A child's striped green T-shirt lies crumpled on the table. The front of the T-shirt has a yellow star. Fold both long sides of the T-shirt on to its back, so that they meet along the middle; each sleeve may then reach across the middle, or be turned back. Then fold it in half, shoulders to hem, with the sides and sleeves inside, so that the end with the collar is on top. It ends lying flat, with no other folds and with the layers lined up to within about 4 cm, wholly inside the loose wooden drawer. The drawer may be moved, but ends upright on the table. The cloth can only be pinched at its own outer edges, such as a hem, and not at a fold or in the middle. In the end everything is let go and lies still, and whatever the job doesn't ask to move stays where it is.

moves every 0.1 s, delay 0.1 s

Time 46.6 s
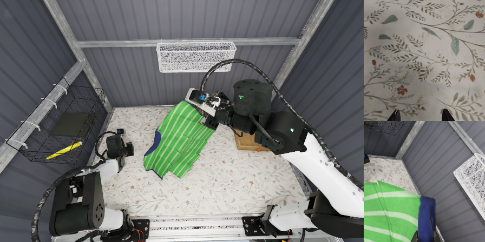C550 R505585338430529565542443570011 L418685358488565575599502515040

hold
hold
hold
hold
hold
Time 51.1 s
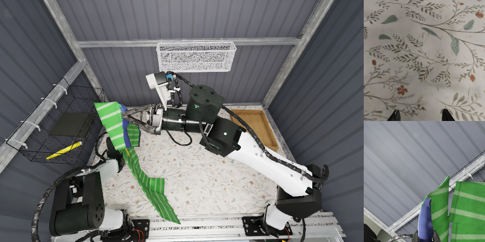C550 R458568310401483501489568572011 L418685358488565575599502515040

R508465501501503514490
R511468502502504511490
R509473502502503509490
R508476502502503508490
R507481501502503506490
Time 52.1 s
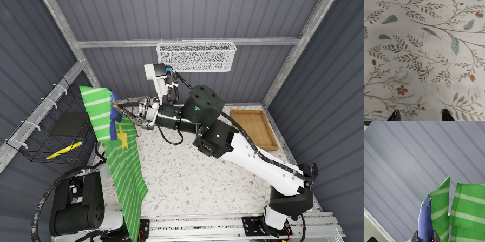C550 R457558309405469503481566573011 L418685358488565575599502515040

R498503500
R498503500
R499503500
R498503500
R498503500
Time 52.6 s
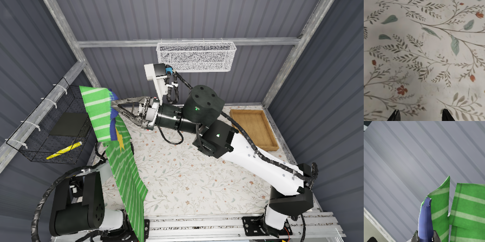C550 R457558309405469503481566573011 L418685358488565575599502515040

R499503500
R499503501
R498503501
R499503500
R499502500
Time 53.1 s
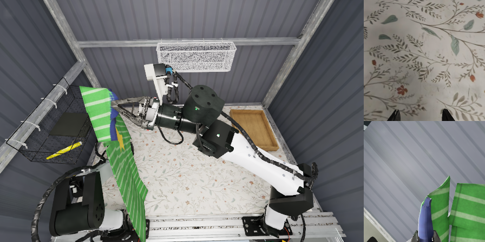C550 R457558309405469503481566573011 L418685358488565575599502515040

R499502500
R499502500
hold
hold
hold
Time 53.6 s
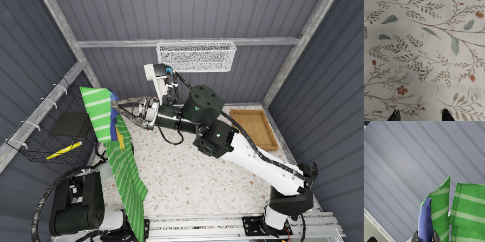C550 R457558309405469503481566573011 L418685358488565575599502515040

hold
hold
hold
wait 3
R509513502496506499490
R518525504493513498490
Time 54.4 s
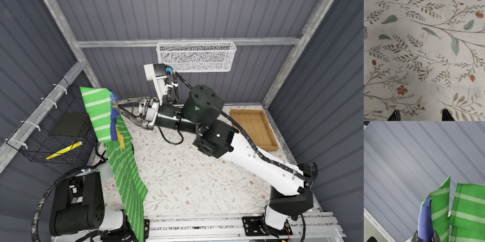C550 R457559309405470503482566573011 L418685358488565575599502515040

R520520504494513499490
R532503502495516504490
R541491502496519508490
R539489501497517508490
R540489507496516507490
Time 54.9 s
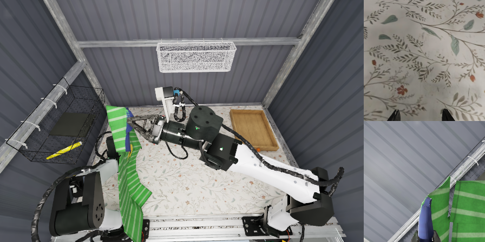C550 R462577312404482522501575567011 L418685358488565575599502515040

R540493515495516506490
R539501518493515505490
R540500523492512504490
R541497529492511505490
R540495529492509504490
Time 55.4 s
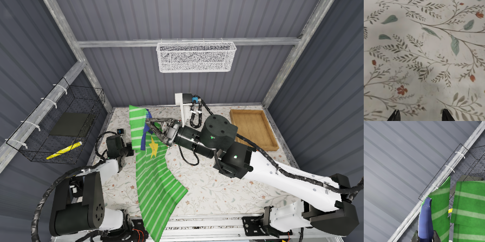C550 R472581318409485538513579561011 L418685358488565575599502515040

R539499528491507503490
R537502526490505502490
R534505523490503501490
R531508522490501500490
R529510521489500500490
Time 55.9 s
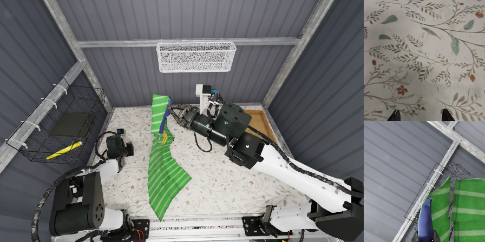C550 R486584333415489551520584551011 L418685358488565575599502515040

R527510520490499499490
R526513520489498499490
R524514520489498498490
R521514519490497498490
R518517520489497498490
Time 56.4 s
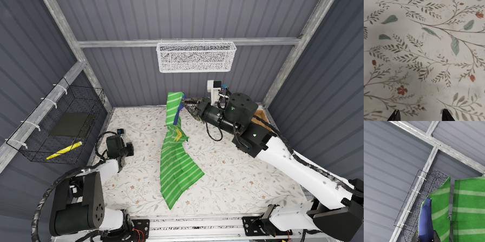C550 R497590346417498556525589539011 L418685358488565575599502515040

R515519523489496497490
R513520524489496497490
R513520524489496497490
R513518523490496497490
R512516521491496497490
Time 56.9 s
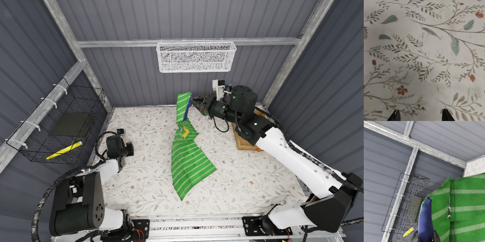C550 R504600359418511556530591527011 L418685358488565575599502515040

R512518522491495496490
R513521522490494495490
R513522521491494495490
R513524519491494494490
R513527517492494493490
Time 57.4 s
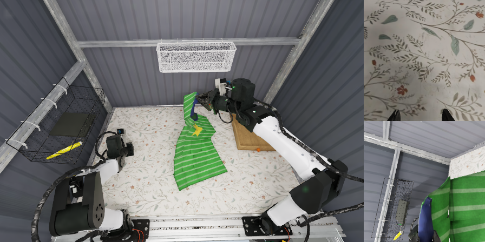C550 R511609372418522553536592517011 L418685358488565575599502515040

R512525516492494493490
R516528513493494491490
R519531511493494489490
R520532507494495489490
R523534503495496488490
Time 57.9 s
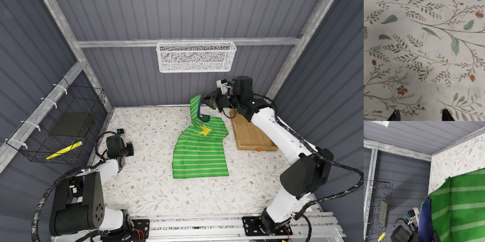C550 R519620381420535549545589510011 L418685358488565575599502515040

R525536498495496486490
R525535497495497486490
R526537496495498486490
R527539497495499485490
R527540497495500485490
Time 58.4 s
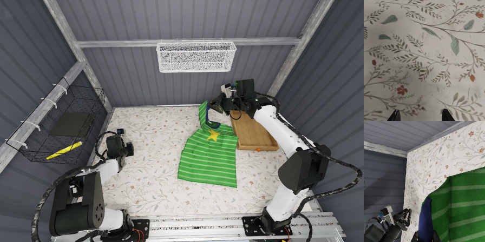C550 R529632383426549546559581508011 L418685358488565575599502515040

R528547496493501485490
R529552495492503484490
R528553494491503485490
R528552495491504485490
R529552495491504484490
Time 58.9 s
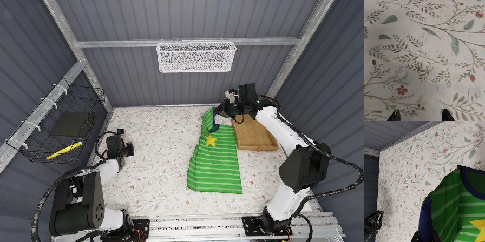C550 R539645384437562547572570504011 L418685358488565575599502515040

R528551495491504485490
R528553494490504483490
R528554493490504482490
R526552492490504483490
R525554491489505482490
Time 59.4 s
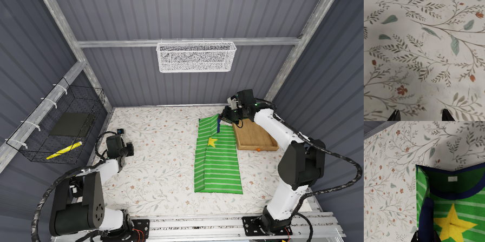C550 R548660385452574547583555497011 L418685358488565575599502515040

R525555492489505481490
R522550492489504482490
R521552490488504481490
R519551489488504481490
R517549488488503482490
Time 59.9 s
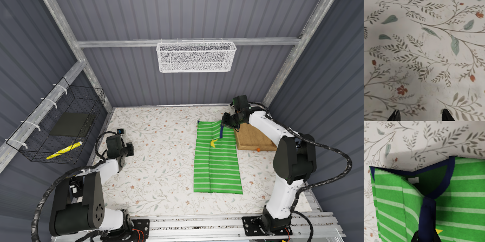C550 R556675386471585543592537489011 L418685358488565575599502515040

R511537487490502487490
R509533486490502489490
R508529486491502490490
R507530486490501490490
R506530486490501491490
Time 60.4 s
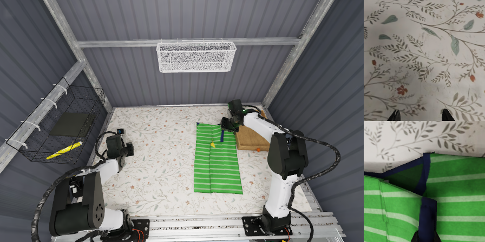C550 R559686386484591539596524485011 L418685358488565575599502515040

R506525487491501492490
R505520488492501493490
R504517488492501494490
R504516489492501494490
R504516489493501494490
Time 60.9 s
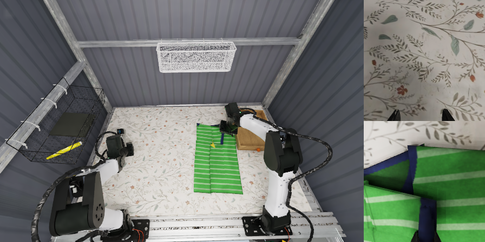C550 R560693386490593535597517483011 L418685358488565575599502515040

R504514489493501494490
R503511488493501495490
R502509488494501496490
R502507488494501497490
R502507488494501497490
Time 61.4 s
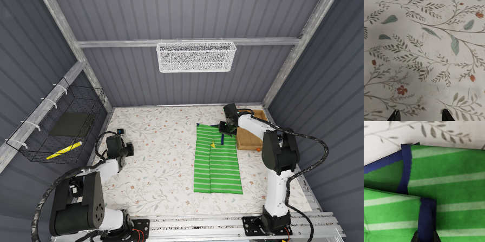C550 R561695386493594534598514483011 L418685358488565575599502515040

R502507488494501497490
R502506489495501498490
R502505492496501498490
R502504494497501499490
R502503496
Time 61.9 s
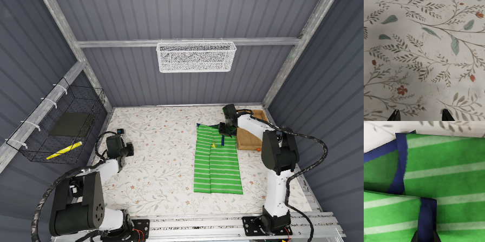C550 R561696384495595531598511482011 L418685358488565575599502515040

R501502498
R501502499
R501502499
R501502499
hold
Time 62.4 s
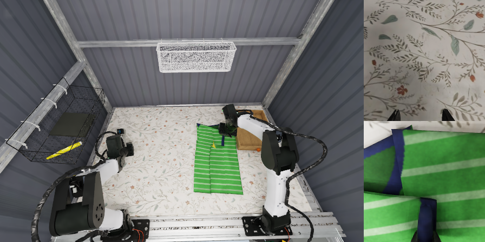C550 R561696383495595529598511482011 L418685358488565575599502515040

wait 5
R501501499500500500517 L505492489499502501500
R501501499500500500517 L511483478498505501500
R501501499500500500514 L516475468498506502500
L526479466495512503500
L535490467491517504500
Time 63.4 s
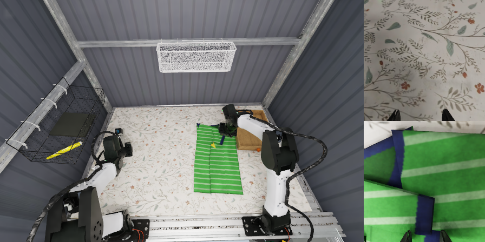C550 R561696383495595530598511482027 L419676354488562578599503513040

L535504472488517504500
R501488493 L534506474488517504500
R503474487500499500500 L532501476489517504500
R505462482 L532495478491517504500
R508453477502497499500 L533490480493518505500
